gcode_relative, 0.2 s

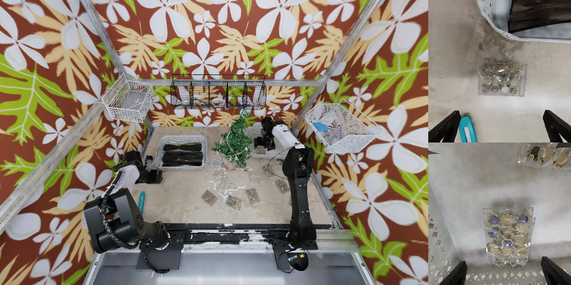R 507 -259 51, 10 1 -100, -13 -99 -2, 85. L 279 411 74, 27 2 -96, 3 -100 -1, 90. Camera -47 67 800, 63 0 -78, 0 -100 0

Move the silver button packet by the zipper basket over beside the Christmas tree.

T1 G91 G1 X-20.3 Y-0.3 Z12.9 A-0.2 B2.7 C2.8 S85.6
T2 G91 G1 X0.5 Y-0.4 Z-0.1 A-0.1 B0.2 C-0.1 S90.6
